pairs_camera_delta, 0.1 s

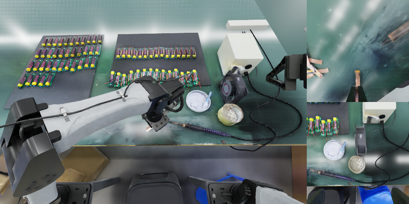R 329 -59 321, 2 -2 100, 100 -1 -2, 92. L 6 83 551, 4 43 90, 61 70 -36, 6. Camera 573, -2 -44 -90

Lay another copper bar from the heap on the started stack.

R: position x=+0 y=+0 z=+0 | L: position x=+0 y=+9 z=+17 rotation rx=-0.8 ry=-0.7 rz=+0.3 grip=-6
